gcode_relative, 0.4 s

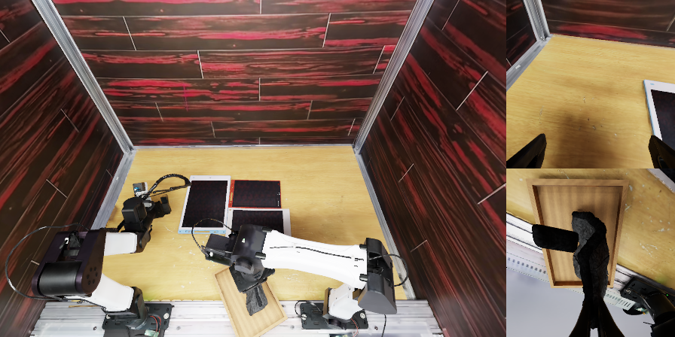R 67 -56 157, -1 -2 -100, 46 -89 1, 9. L 384 332 74, 90 11 -42, 16 -99 6, 95. Camera -117 -64 875, 63 1 -78, 0 -100 -1

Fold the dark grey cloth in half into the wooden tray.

T1 G91 G1 X13.1 Y-26.1 Z-26.8 A0.0 B0.0 C0.0 S0.0
